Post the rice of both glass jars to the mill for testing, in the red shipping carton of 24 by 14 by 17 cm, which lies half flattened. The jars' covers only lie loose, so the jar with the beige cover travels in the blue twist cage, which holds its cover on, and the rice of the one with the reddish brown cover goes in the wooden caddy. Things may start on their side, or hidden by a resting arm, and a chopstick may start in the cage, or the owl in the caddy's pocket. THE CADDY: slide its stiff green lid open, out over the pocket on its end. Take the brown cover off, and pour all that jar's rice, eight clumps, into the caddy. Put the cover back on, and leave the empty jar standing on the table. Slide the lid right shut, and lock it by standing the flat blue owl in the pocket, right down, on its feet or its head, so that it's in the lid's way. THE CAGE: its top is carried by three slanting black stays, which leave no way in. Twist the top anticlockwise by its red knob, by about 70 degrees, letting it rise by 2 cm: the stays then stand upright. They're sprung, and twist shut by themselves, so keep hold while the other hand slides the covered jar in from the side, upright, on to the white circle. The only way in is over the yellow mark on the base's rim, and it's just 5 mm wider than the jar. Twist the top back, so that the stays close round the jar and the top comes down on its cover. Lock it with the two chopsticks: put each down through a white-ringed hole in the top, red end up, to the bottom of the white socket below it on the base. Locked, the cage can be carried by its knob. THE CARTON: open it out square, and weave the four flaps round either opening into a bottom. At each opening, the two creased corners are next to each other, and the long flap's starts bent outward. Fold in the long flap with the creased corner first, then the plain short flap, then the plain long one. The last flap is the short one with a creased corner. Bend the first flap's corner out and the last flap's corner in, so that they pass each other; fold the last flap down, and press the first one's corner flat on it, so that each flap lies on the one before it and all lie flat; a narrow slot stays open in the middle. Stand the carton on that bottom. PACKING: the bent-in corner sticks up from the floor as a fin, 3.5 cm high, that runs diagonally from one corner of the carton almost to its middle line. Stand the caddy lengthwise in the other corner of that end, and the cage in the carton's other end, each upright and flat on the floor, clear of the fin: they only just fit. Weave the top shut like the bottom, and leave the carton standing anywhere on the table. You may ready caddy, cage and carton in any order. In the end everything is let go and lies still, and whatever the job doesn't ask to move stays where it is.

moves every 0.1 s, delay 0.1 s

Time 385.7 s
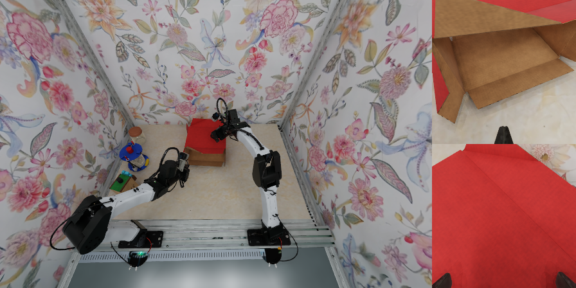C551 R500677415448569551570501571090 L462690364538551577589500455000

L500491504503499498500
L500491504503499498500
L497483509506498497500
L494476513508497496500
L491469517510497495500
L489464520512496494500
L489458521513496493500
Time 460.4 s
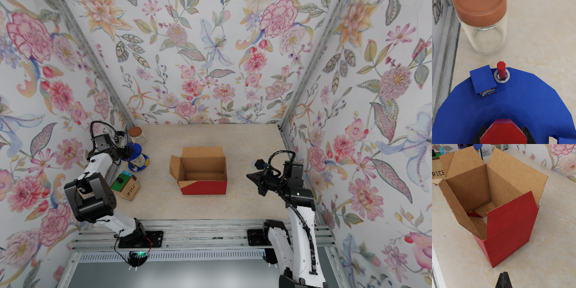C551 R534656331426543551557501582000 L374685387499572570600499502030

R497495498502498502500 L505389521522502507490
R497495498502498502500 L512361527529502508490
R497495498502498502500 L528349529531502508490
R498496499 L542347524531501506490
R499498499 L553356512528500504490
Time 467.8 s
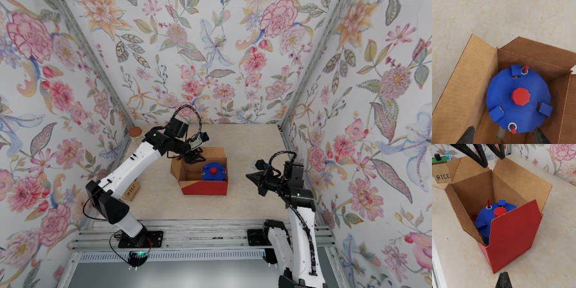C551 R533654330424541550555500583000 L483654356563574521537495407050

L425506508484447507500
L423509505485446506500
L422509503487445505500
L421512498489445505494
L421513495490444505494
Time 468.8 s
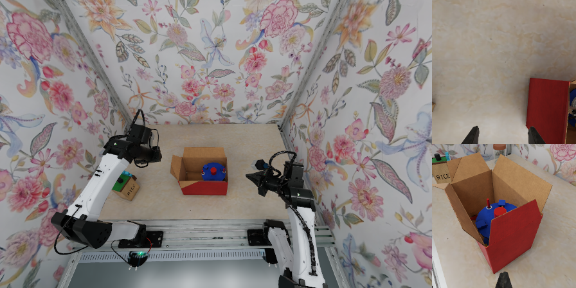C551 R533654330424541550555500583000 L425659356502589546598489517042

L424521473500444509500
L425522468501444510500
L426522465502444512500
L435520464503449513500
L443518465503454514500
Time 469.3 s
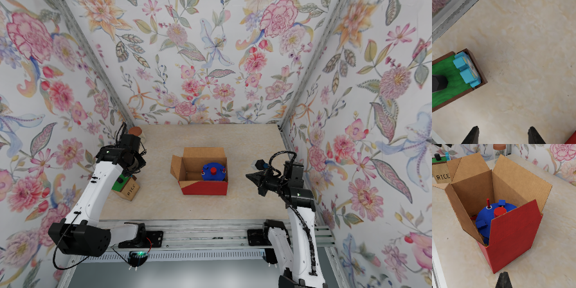C551 R533654330424541550555500583000 L399668346466588533566497575042

L455513470503463513500
L463509475503470512500
L475504483502481509500
L484501488501488507500
L490499492501493505500
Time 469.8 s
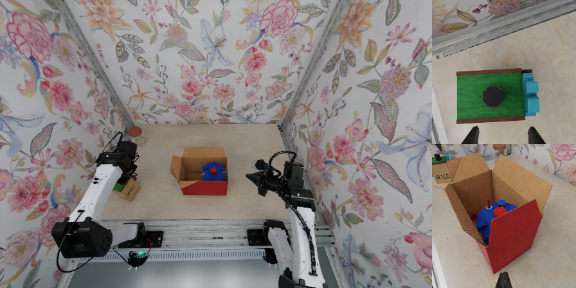C551 R533654330424541550555500583000 L386673338447583518533500594042

L492499493500496505500
L493500493499497505500
L493500493499497505500
L493500493499497504500
L493501493499498504500
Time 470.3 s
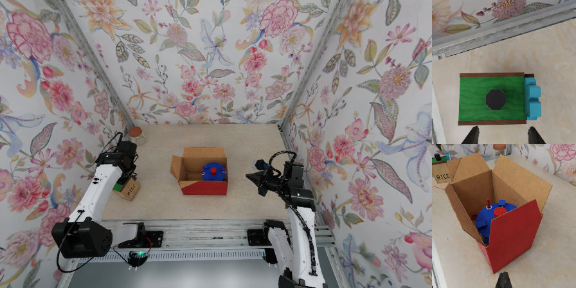C551 R533654330424541550555500583000 L385673338446582518530499595042

L494501493498498504500
L494501493498498504500
L494501494498498504500
L494501493498498504500
L494501493498498504500
L494501493498498504500
L494501493498498504500
L494501493498498504500
L495500494498498503500
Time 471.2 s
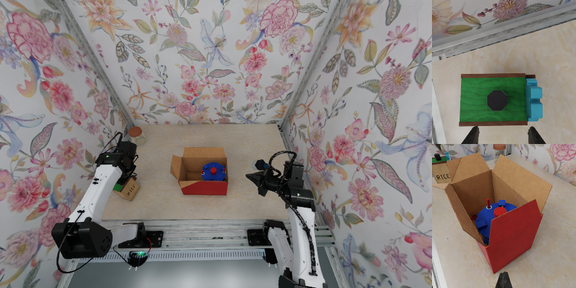C551 R533654330424541550555500583000 L384673338445582518530500595042

L496500496499498502500
L497500497
L498500497
L499500497
L499500497
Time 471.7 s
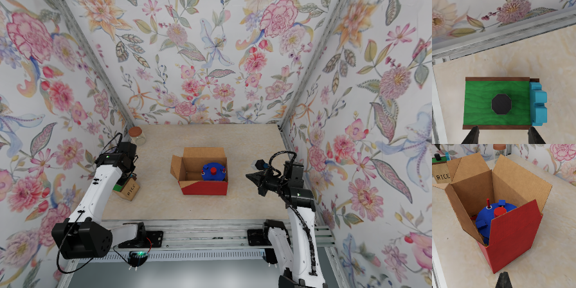C551 R533654330424541550555500583000 L383673337443581517528500596042

L499500497
L500500498
L500500498
L500500498
L500500498
L500500498
hold
L495507500
L491515501
L488521502
L487521506
L490518510502503500500
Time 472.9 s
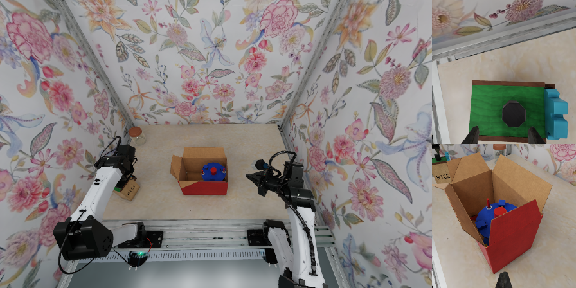C551 R533654330424541550555500583000 L380678335442581512525504597042

L493516511503503500500
L497518509501503499500
L498517509502503499500
L499512509502503498492
L500508508502503498492
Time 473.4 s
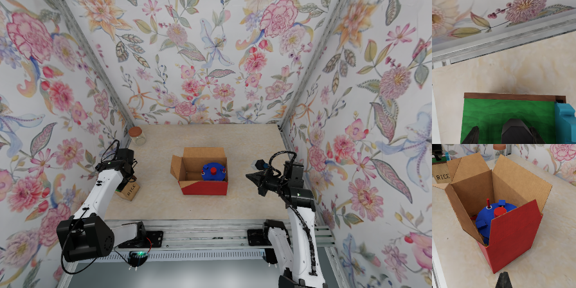C551 R533654330424541550555500583000 L377684336441580513526503597040

L501504507501503498462
L501504505500502498465
L502503503499502498480
L502502501499502498480
L502490501499502498480
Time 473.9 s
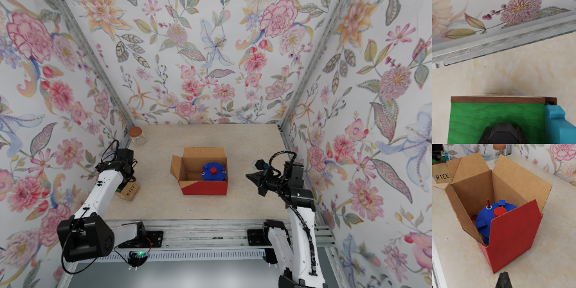C551 R533654330424541550555500583000 L377684337441579516526500596021

L502478501
L501466503
L500460506
L500472505
L501487502
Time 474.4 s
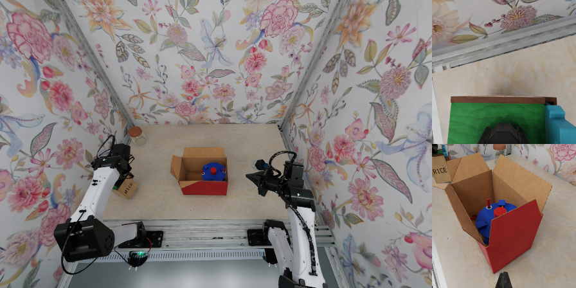C551 R533654330424541550555500583000 L377675337442580516527500596022

L501497500498501499490
L500498503
L500497505
L500496507
L500496507
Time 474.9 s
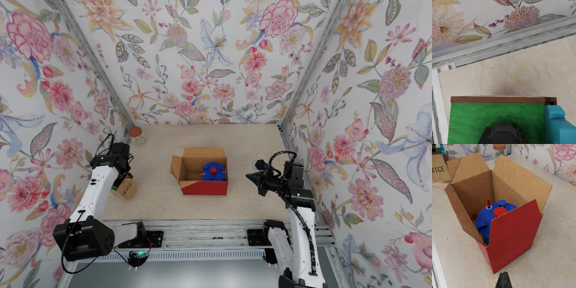C551 R533654330424541550555500583000 L377674336442581514527503596022

L500496507
L500496507
L500496507
L500495507
L500495506
L500496505
L500498503
L499498503
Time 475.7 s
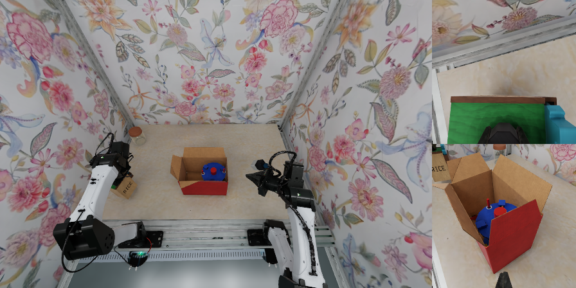C551 R533654330424541550555500583000 L377674337443581514527502596022

L500498503
L500498503
L499498503
L499498503
L499498503
L500498503
L500498503
L500498503
L510470514503514501490
L521442524505528502490
L534422530506542501490
L544421528503550501490
L551433521499554501490
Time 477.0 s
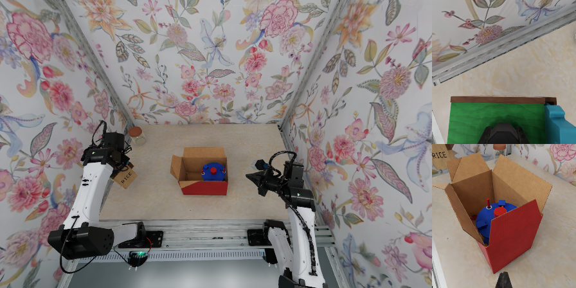C551 R533654330424541550555500583000 L382655345448578535550495586022

L555443519497557502490
L560454521496558503490
L566460523498559503490
L576464522501560503490
L583464519504559503490
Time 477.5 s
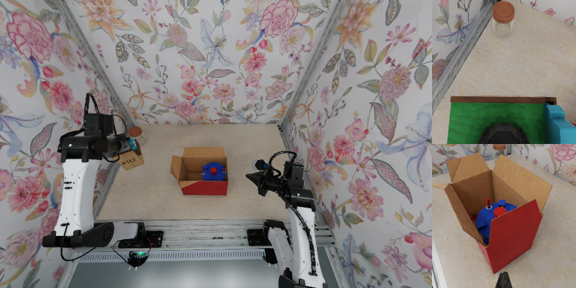C551 R533654330424541550555500583000 L402630354479575562593496537022

L593470513505555502490
L598475509506550500490
L599484499504541498490
L597490492503533496490
L593494482502524495490
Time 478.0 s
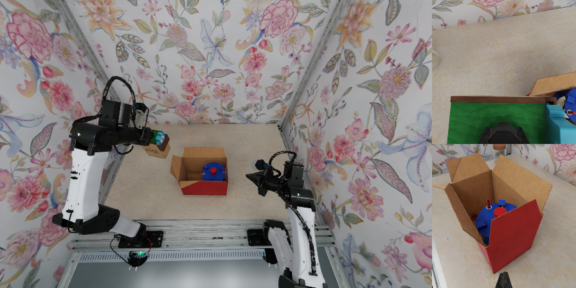C551 R533654330424541550555500583000 L437620358519572566596499474022

L588495476502518494490
L570503483500505494490
L554510493498494495490
L535521509496482497490
L524529520495475499490
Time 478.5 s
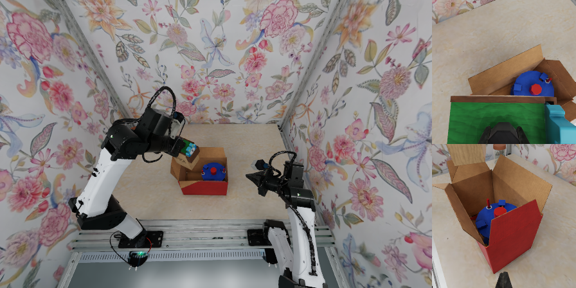C551 R533654330424541550555500583000 L468623349533575557589497454022

L513534523497473499490
L507537520498474499490
L503539517500477498490
L503535518503478496490
L501528520505483494490
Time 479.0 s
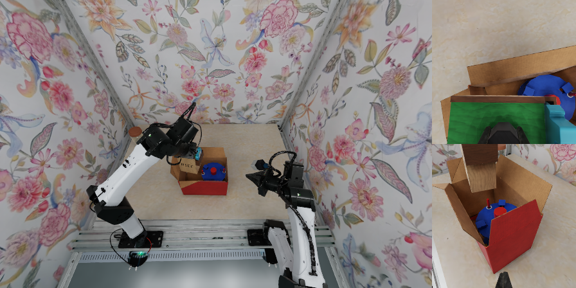C551 R533654330424541550555500583000 L470642355510583556598502481022

L498519521507487492490
L495514522509491491490
L492512523509493491490
L494516520509495492490
L500522516509497493490
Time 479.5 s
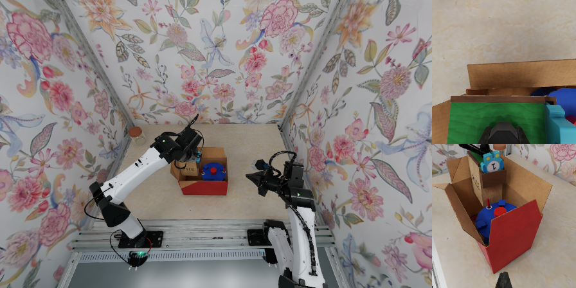C551 R533654330424541550555500583000 L468658360502583556600501494022

L504528510508499494490
L505530509507499495490
L505528509507499495490
L505525510508499495490
L505519509508499494490
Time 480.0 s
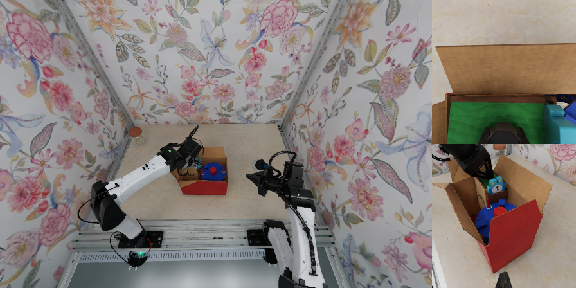C551 R533654330424541550555500583000 L467675361502583556600501495022

L506514508508499494490
L506511508508499494490
L506511507508499495490
L504515500503500498490
L503521492497501501490
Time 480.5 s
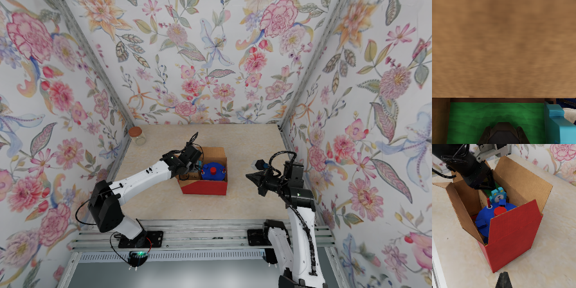C551 R533654330424541550555500583000 L467682362504580559600499496022

L500524487493501504490
L496527483489501506490
L495527484489501506490
L495527484490501505490
L495527484490501505490
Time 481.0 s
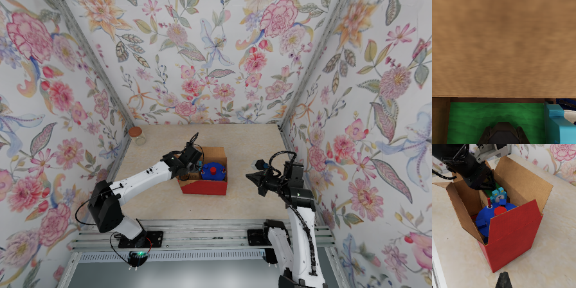C551 R533654330424541550555500583000 L467683362503580560600499496022

L495527484490501505490
L494527484490501505490
L494527484490501505490
L495527484490501505490
L495527484490501505490
L495527484490501505490
L495527484490501505490
L495527484490501505490
L495526485490501505490
L495525487491500504490
L495524487490500504490
L495524486490501503490
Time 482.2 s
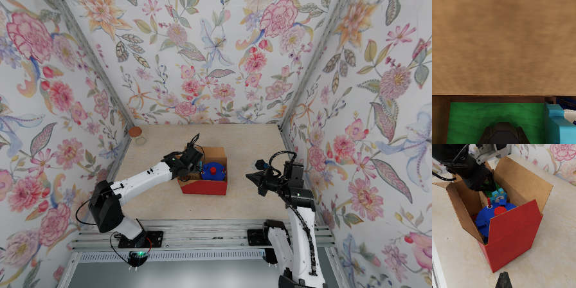C551 R533654330424541550555500583000 L468683362503579561600500495022

L495524486490501503490
L495523486490500503490
L495523486490500503490
L495524486490500503490
L495524486490500503490
L495523486490500503490
L495523487490500503490
L495523487490500503490
L500500500500500500490
hold
hold
hold
hold
L500501500
L500500500
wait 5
L500502500500500500514
L500504500500500500514
L500504501501500500516
L497503501501499501505
L496503501
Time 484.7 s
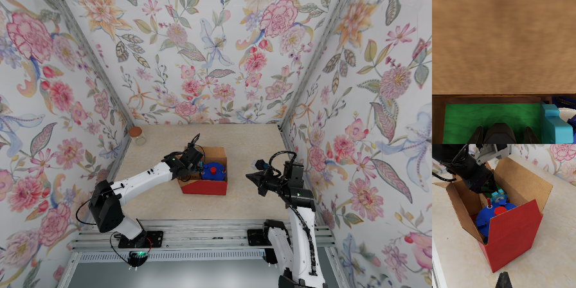C551 R533654330424541550555500583000 L469683362505580560600499494036

L495504500
L495504500
L495504500
L495498500
L495492499
L495477496
L495462494
L498463496
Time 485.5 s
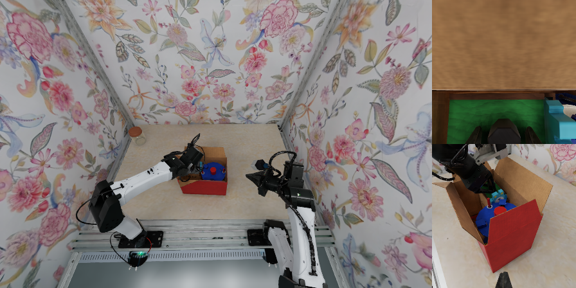C551 R533654330424541550555500583000 L468683360502582557600502494038

L502466502506499498500
L503476504506499497500
L504478506507499497500
L505477507508500496500
L505477507508500496500
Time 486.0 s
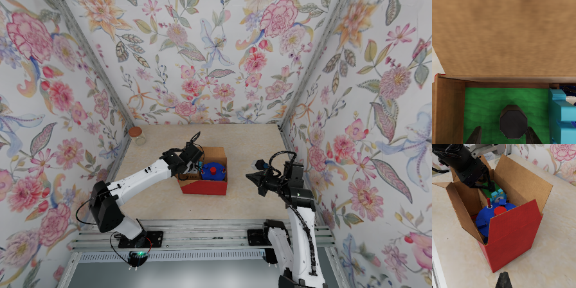C551 R533654330424541550555500583000 L466679358499584555600504495038

L505477507508500496500
L505477507508500496500
L505477507508500496500
L505477507508500496500
L505477507508500496500
L505478507508500496500
L504479507507500497500
L503483506506500497500
L503487505505500497500
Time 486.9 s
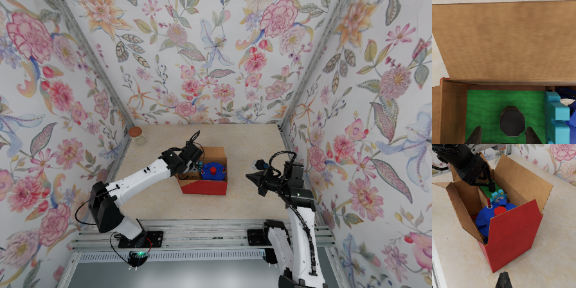C551 R533654330424541550555500583000 L467677359500582557600503495038

L502489503504500498500
L502490503504500498500
L502490503504500498500
L503490503504500498500
L503490503504500498500
L503490503504500497500
L502490503504500497500
L503490503504500497500
L502490503504500498500
L503490503504500497500
R493496511496500501500 L502471500504500497500
R486493521491499502500 L502452497504500497500
R473488539485499504500 L502436494504500497500
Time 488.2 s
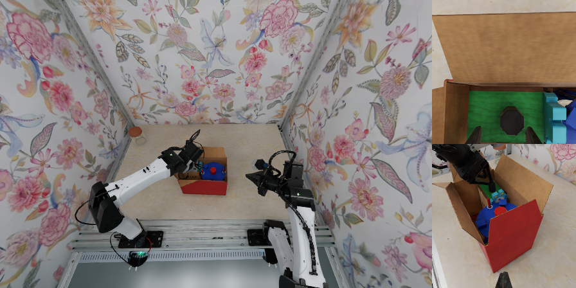C551 R532654330423542548554503584000 L467674359500582558600503495038

R466483553482501504500 L499435491503500499500
R457484557482504505500 L491460488493511501500
R452486556483506505500 L486485488484523503500
R447491548485507505500 L482504487478534501500
R443489545487508505500 L481505487477541495500
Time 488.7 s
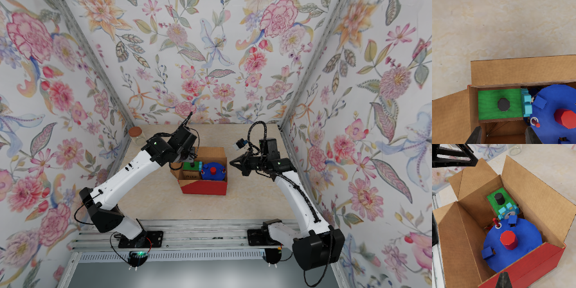C551 R514654347419550529548529583000 L466652358510582556599498485038

R439494540488508505500 L482498484483541482489
R437497537488508504500 L483490481488539470489
R434501531488508504500 L478489479498529460482
R432502527489508505500 L476488477505520453487
R431505520490508505500 L476498476515512452485
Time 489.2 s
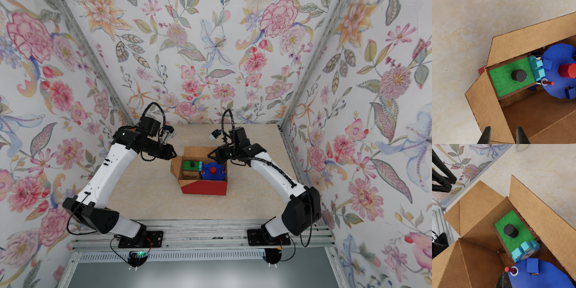C551 R487657357418554520548546574000 L448654355544584531587469461019

R431506516490508505500 L478501481525506453491
R437505512492508505500 L487512482537509464491
R443503510493508506500 L495515484548512475500
R456501509496508505500 L506507490555518490500
R465498509498507505500 L511497495558521501500
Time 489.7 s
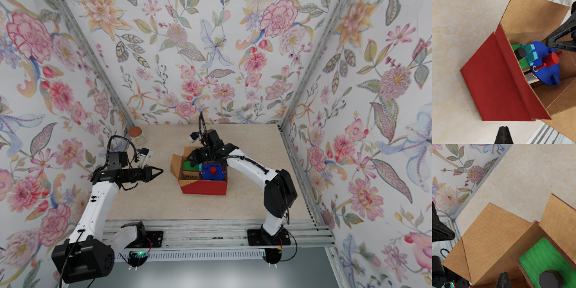C551 R462664357418555514550558564000 L436669342573550546568444453000

R478494510500506504500 L512484502555521508500
R487491511502505504500 L512483503550519511500
R492490511503504503500 L511484502540516510500
R493491509503503503500 L510488500533513509500
R494492509503502503500 L508489499523510506500
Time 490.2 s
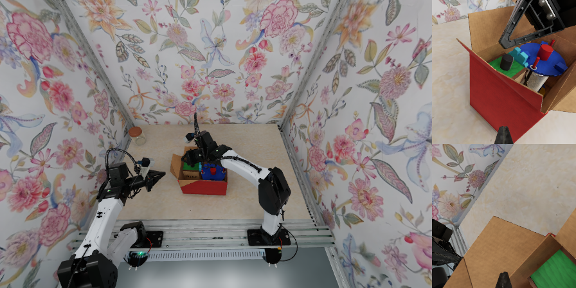C551 R457665358417554515551562560000 L439670341578532553560483422000

R494493508503502502500 L506491498516508503500
R494493508503502502500 L505492499511506501500
R494493508503502502500 L505493498508505499500
R494494508503502502500 L505494498507505499500
R494494508503502502500 L505495497506505499500
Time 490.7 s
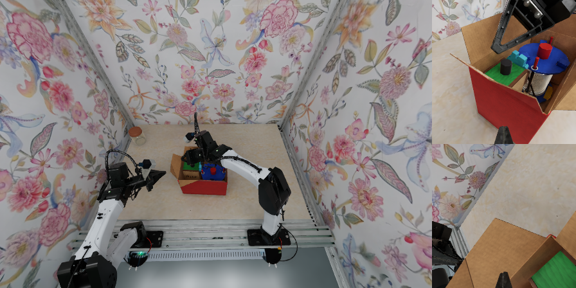C551 R456665358417554515551562560000 L440669342579530554558495419000

R494494508503502502500 L505495497506505499500
R494494508503502502500 L505495497506505499500
R494494508503502502500 L505495497506505498500
R495495506503502502500 L505495497505505498500
R497497504 L505495497505505498500
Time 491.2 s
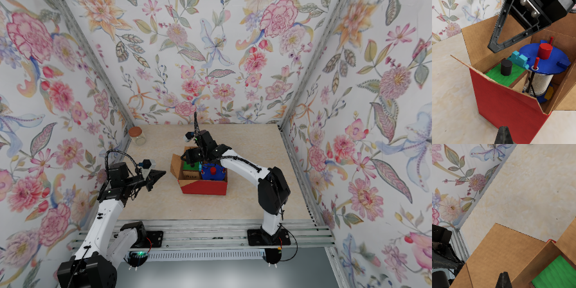C551 R456664359417553517551562560000 L440668342579530554558496418000

R498498501 L505496497505505498500
L505496497505505498500
L505496497505505498500
L505496497505505498500
L505496497505505498500
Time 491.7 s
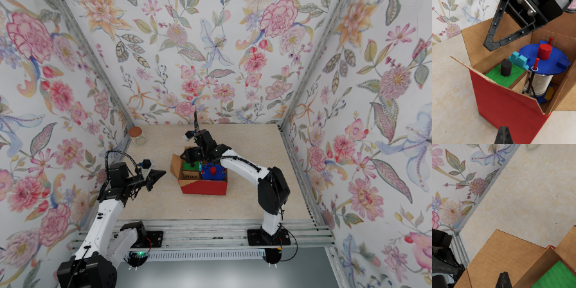C551 R455663360416552518551561560000 L440668342579529554557496418000

L504497497504504499500
L503497497503503499500
L503497498503503499500
L503497498503503499500
L503497498503503499500
L503497497503503499500
L503497497503503499500
L503498498503503499500
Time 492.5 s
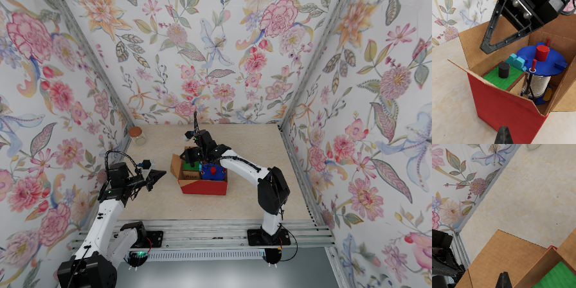C551 R455663360416552519551561561000 L440668341580528553556497417000

L502498498503502500500
L502499498502502500500
L502499499
L502499499
L502499499
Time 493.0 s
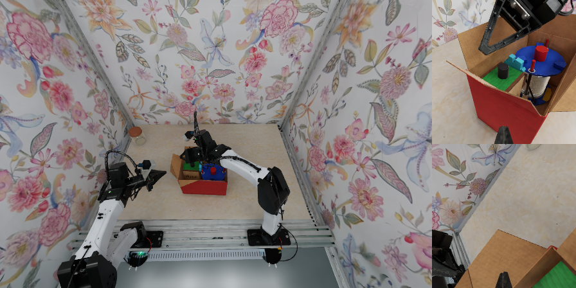C551 R455663360416552519551561561000 L440668341581528552555498417000

L502499499
L502499499
L501499499
hold
hold
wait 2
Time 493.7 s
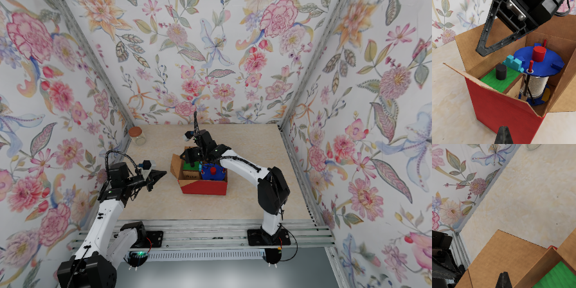C551 R455663360416552519551561561000 L441667341581527552554498416000

R492503500
R483505500500499499500
R479507501 L508498502
R479506503 L516497505
R488501505 L517495505498495502500
